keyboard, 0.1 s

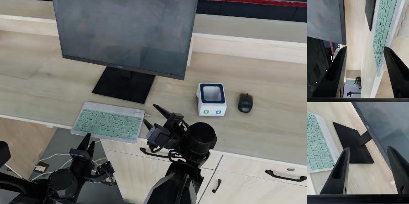R -11 524 387, -67 -1 75, 54 -70 47, 49. L -215 649 373, 18 0 98, 4 100 -1, 48. Camera 690, -1 77 64, 100 1 0

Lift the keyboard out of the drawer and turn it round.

R> a1 x1 L> d2 f1 j1 x1
